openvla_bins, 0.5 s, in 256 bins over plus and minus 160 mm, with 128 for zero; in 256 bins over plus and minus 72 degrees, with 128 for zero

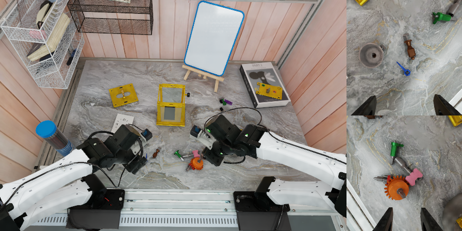R 123 143 785, -37 32 87, 54 -69 48, 32. L -133 156 793, 31 22 93, 69 62 -38, 71. Camera 839, 2 -54 -84

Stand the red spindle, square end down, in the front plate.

131 129 146 96 111 110 86 128 128 128 128 128 128 192
